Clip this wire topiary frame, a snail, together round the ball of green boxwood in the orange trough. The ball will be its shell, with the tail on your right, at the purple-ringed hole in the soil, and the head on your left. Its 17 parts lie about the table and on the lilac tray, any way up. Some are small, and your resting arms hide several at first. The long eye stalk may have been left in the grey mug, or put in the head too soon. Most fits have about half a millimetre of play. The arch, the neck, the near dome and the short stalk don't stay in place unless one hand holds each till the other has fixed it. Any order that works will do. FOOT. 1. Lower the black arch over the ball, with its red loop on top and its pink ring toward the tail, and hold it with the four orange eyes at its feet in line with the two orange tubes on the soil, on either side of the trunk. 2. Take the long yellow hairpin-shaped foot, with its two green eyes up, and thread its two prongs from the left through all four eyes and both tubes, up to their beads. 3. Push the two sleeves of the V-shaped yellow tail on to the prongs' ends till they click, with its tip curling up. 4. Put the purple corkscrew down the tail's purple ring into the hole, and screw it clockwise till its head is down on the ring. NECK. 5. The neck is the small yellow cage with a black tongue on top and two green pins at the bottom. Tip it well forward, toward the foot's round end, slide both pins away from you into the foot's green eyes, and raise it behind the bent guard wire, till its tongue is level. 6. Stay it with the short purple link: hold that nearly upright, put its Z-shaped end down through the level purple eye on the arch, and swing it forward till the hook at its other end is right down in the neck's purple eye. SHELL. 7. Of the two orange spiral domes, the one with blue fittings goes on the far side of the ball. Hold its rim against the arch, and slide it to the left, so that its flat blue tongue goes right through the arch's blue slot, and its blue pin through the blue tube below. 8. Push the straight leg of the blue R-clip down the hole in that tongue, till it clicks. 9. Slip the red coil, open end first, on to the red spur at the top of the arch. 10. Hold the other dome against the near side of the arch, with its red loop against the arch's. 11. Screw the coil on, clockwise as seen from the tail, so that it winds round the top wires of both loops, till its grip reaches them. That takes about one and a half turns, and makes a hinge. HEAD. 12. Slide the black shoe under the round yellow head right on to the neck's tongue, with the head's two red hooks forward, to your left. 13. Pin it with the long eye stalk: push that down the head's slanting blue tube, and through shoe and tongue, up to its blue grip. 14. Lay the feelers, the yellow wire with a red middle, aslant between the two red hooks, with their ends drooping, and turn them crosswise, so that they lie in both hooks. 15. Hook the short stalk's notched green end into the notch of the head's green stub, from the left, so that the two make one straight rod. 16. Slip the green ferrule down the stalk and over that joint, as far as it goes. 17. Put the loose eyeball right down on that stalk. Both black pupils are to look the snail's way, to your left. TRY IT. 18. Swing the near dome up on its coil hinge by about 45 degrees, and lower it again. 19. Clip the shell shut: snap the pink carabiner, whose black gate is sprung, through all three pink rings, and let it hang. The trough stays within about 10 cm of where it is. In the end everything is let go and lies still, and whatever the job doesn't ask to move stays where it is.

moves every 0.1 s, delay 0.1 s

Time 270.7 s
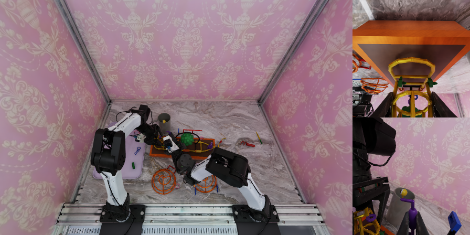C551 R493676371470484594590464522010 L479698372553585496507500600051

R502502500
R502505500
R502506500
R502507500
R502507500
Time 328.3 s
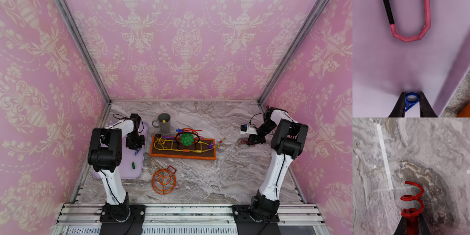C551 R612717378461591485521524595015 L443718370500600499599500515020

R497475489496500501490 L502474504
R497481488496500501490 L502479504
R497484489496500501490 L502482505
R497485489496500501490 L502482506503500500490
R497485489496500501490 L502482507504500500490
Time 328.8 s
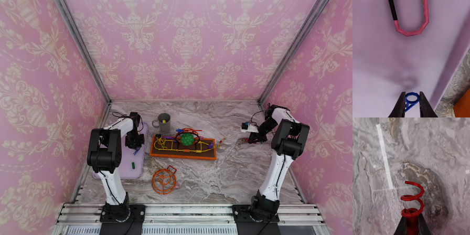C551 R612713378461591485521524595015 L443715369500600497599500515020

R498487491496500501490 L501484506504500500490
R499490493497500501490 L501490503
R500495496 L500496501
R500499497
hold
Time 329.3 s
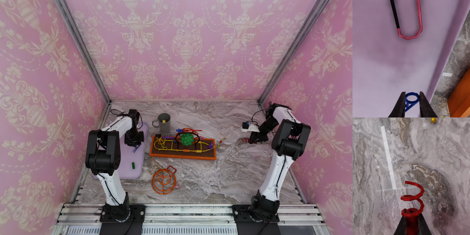C551 R611709376460590483520527594015 L443710371500600501599500515020

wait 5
L500502500
hold
hold
R491496508503500498490 L504494512508500502490
R481492516506500497490 L509487525517499504490
R463483525510501497490 L516471539529497505490
R449475531513502497490 L520456548538495505490
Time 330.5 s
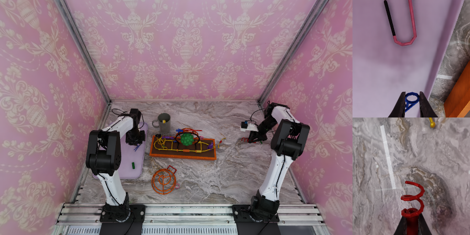C551 R608708378462591484520525595015 L446709375499600508599500514020

R438470531514503499490 L522441551544492503490
R433469529515504502490 L523433551546490501490
R431469523514505505490 L524429545546489497490
R431469520513506506490 L524425539546488494490
R430467515513506509490 L527423530545488490490
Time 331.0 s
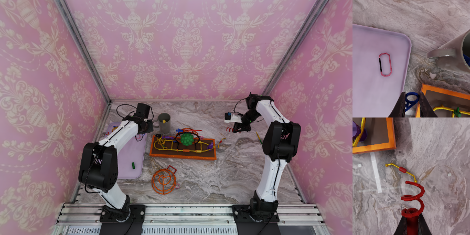C551 R583695388466594500517506598015 L458688390497584555598492517020

R429466512513505510490 L531419523545489488490
R429464506512504512490 L544431512544492487490
R429462504511503514490 L555442504543495488490
R430461498510503515490 L560454489540496486490
R431460494509502516490 L558457480539496484490
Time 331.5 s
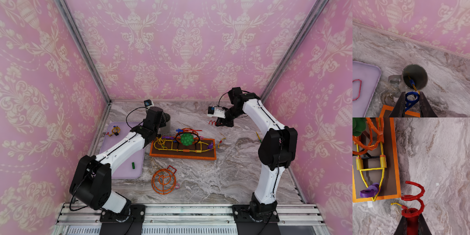C551 R558682389459590513517494598015 L475668393503553585596475513020

R436461490508501517490 L548453468538494478490
R440462488507501517490 L540449460537493473490
R453470491505501515490 L525455460531493472490
R463476494503501513490 L513464463526493472490
R477486500502501510490 L498479478518492478490
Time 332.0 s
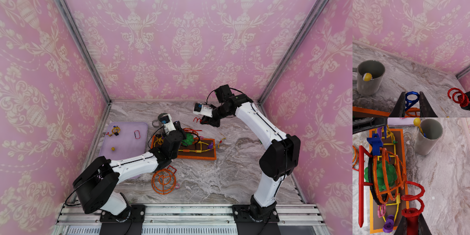C551 R534667382446582520517487598014 L502662378514518597590457495020

R486493504502501507490 L492492489512494484490
R491495506502501506490 L495496495508497489490
R492496506503500505490 L498498496505498492490
R493496506503500505490 L499498497503499495490
R493496506503500505490 L499498497503499496490
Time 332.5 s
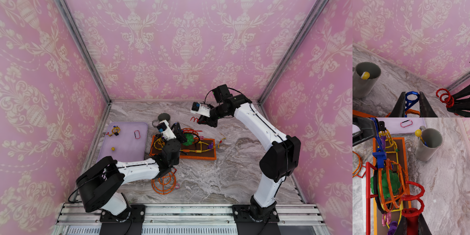C551 R530664381443580521518488598014 L501659373509503600582444494020

R494496505502500504490 L499500498502500497490
R496496504502500503490 L499500498
R498497503 L499501498
R499499501
hold
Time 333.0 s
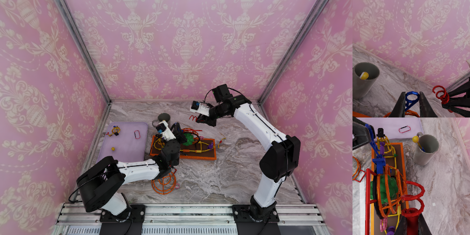C551 R529664382440577522519487597014 L501658373509501600581441493020

hold
hold
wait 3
L498502499500499502490
L497503498501498503490
L497503498501498503490
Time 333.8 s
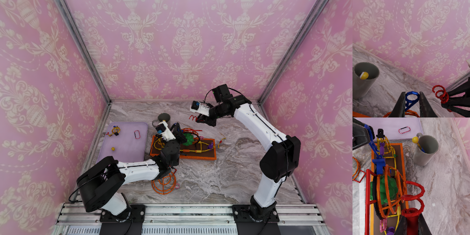C551 R528663382440576523519486597014 L501659372509500600580441493020

L498500499
L498499500
hold
hold
L498499501
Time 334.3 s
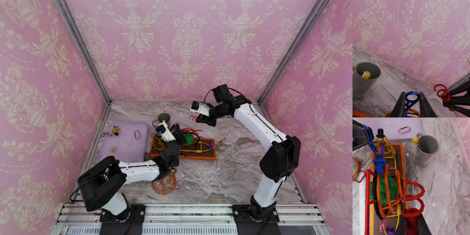C551 R528663382440576523519486597014 L500659372508500600581441493020

L497499501
L497499501
L497499501
L498498501
L498498501
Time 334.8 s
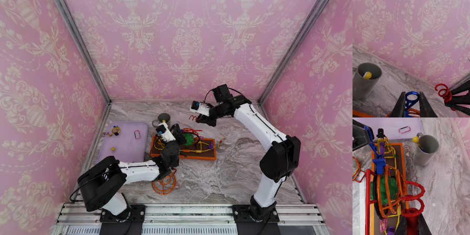C551 R529664382440577522519487597014 L500659372508500600582443494020

L499498501
L499498501
L499497501
L499498501
L499498500
L499498500
L499498500
L499498500
L499498500
L500496500502500499490
L500493499
L500496499
L500499500
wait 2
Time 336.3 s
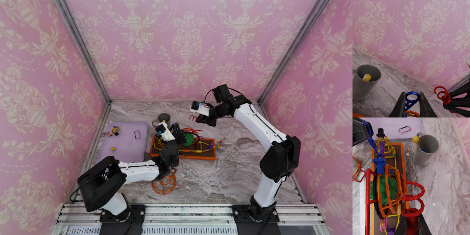C551 R529664382440577522519487597014 L500658372507498600582443493020

L501502499
L501502499
L501502499
L501502499
hold
L501502500
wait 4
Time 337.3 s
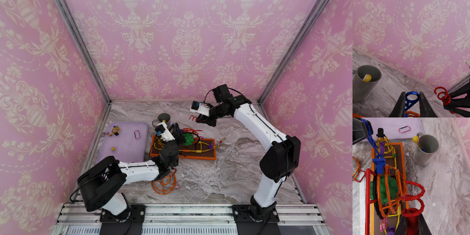C551 R529664382440577522519487597014 L499658372507498600581442493020

L502502500
L504502499499502501490
L504502499
L503502500
L503502500
L503502500
L503502499
L503502500
L502502500
L502501500
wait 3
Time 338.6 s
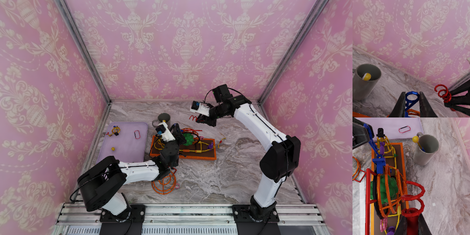C551 R529664382440577522519487597014 L500659372509499600582444492019

hold
L500498500
L500500500501499498490
L500501499
L499504500
L498506500
L498506500
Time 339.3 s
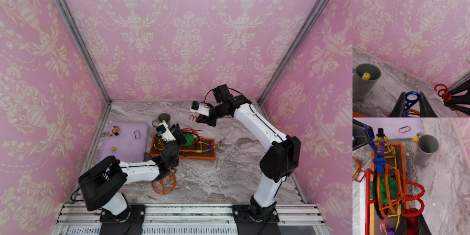C551 R529664382440577522519487597014 L500659372509498600582443492019

L498506500
L498506500
L498506500
L498506500
L498506500
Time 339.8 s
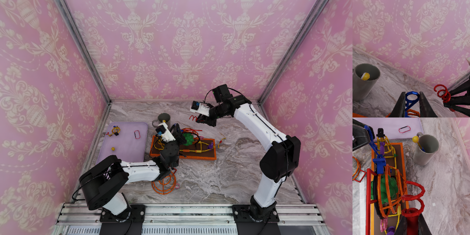C551 R529664382440577522519487597014 L500659372509497600581442491019

L498505500
L498505500
L499505500
L499502500
hold
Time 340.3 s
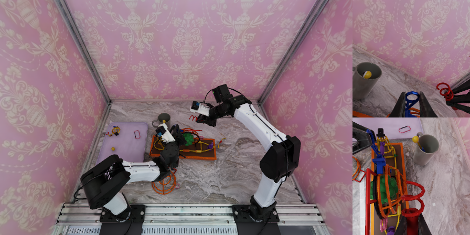C551 R529664382440577522519487597014 L500661372508498600581443492019

L499498500
L499498500
L500498500
L500498500
L500497500
L500497500
L500497500
L500497500
L500501500
L500505499
L500509499
L500512499
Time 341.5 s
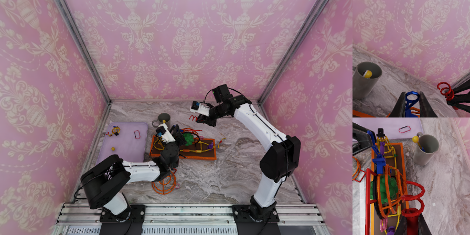C551 R529664382440577522519487597014 L500661372508498600581443492019

L500512499500500501490
L500511499
L501514499
L501515499499501503490
L501514499498501503490
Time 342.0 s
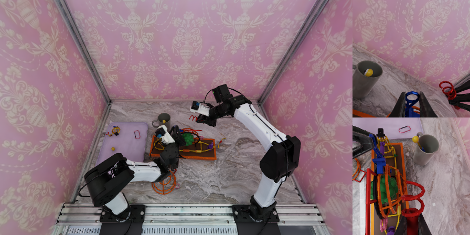C551 R529664382440577522519487597014 L500663372508497600580441492019

L501513499498501504490
L501513499498500504490
L501513499498500504490
L501513499498500504490
L501512499498501504490
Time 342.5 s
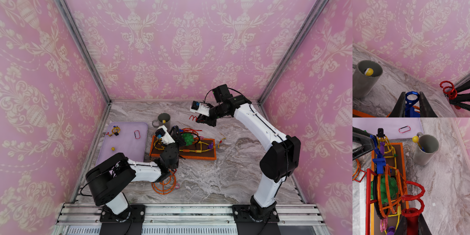C551 R529664382440577522519487597014 L500664372508496600580441492019

L501509499498501504490
L501504500
L500504500
L501504500
L500504500
L500504500
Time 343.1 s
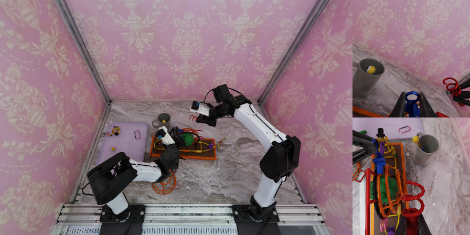C551 R529664382440577522519487597014 L500666372508498600581442492019

L500504500
L500503500
L500503500
L500503500
L501503500
R501499502509499497490 L499501500500500500490
R503498504519498494490 L498499501
R505493505531497490490 L498499501
R506485509540497488490
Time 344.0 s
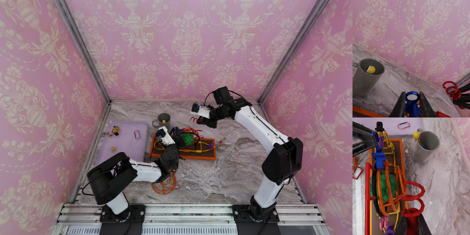C551 R530665381442578525519483597014 L500666372508497600581443492019

R509480515546499487490 L499499500500499499524
R512479519547502487490 L499499500500499499524
R515481522546506488490 L500498487501499499520
R516481523546508489490 L501489475503500496500
R519480519544511491490 L504482474502502505500
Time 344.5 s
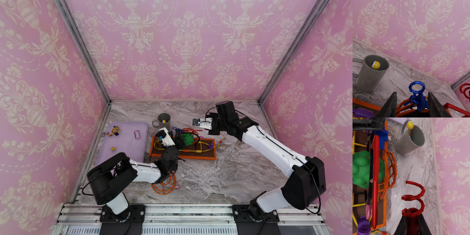C551 R535665378454566560508436577014 L500671370510502600585448493042

R523477514542513493490 L505472479500504514500
R525474507540514495490 L502467490498505524500
R527473501538514496490 L501471495495507531500
R526479493535511496490 L500478494493511536494
R526485487532509495490 L497485490491514539494
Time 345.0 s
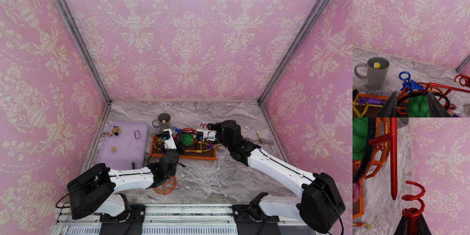C551 R543666376468544584504412547014 L501665363516509598594467488042

R519489484528507495490 L493495489490516541500
R513490482525506495490 L493500489490517541500
R498484492520505498490 L496509493490519541500
R488481500515505501490 L498513495490520541500
R489478507511505503490 L500518498491522539500
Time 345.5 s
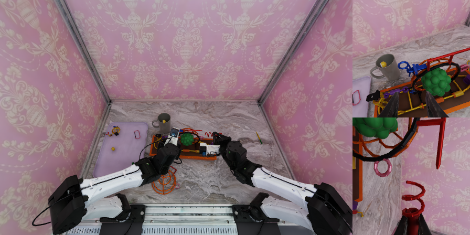C551 R549671367474524594495403524014 L498667358525535591594515469037

R495482507508504503490 L503519500491523536500
R501481508507504504490 L504523500490526534500
R500482507506503504490 L504523499489528532500
R500484506505503504490 L502521496489530528500
R499485506505503503490 L502519495488532526500
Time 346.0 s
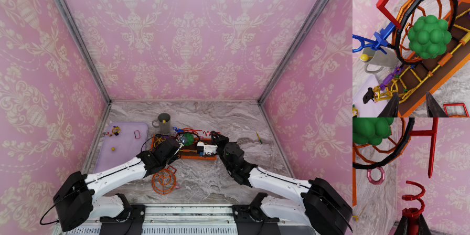C551 R547669367476518595495402518014 L495684355523567570558549435037

R499488505504502503490 L501519491487534523495
R499492504503501502490 L501518490485535521495
R499497501 L500516485483537517500
L499515483482538514500
L499512479480540509500
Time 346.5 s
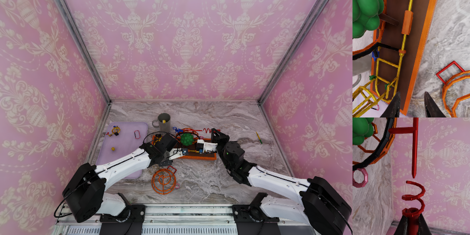C551 R547665368477513597499401513014 L490697349518590540509539408033

L499510476479541505500
L500504473478541499500
L500501470477541495500
L503495473479536491500
L505492476481531489500
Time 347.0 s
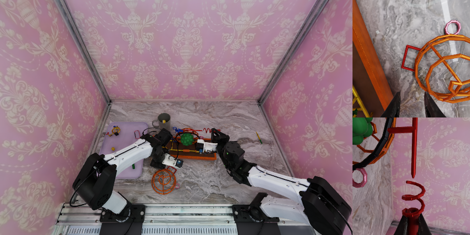C551 R547665369478513597499401513014 L485704338520598499463507407033

L507490485489521489500
L508489494495513491500
L509490500499507493500
L509491505501503495500
L509492508502501496500
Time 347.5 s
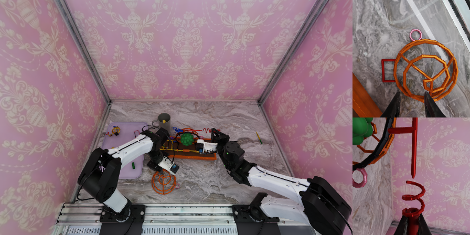C551 R547665369478513597499401513014 L484703331524595479444496417033

L508492509503500496500
L507494508502499497500
L504497505
L502499504
L501500502
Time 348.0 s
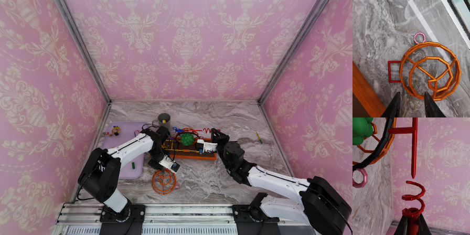C551 R547665368478513597499401513014 L486701333526594480443499418033

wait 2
R495502501499500501490 L504510500501500500495
R491503501499501502490 L507518499501500499495
R490503501499501503490 L508523497
R492500501499502504490 L507524494
R495495502501503504490 L507520495
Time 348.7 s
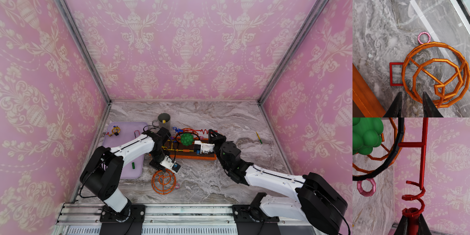C551 R543667368476516596497401515014 L488705334527594481443500418028

R494495502501503504490 L506517496
R496497502501503503490 L504514496
R496496502501503503490 L503510495
R496496502501502503490 L501507495
R494496502501502504490 L500505494
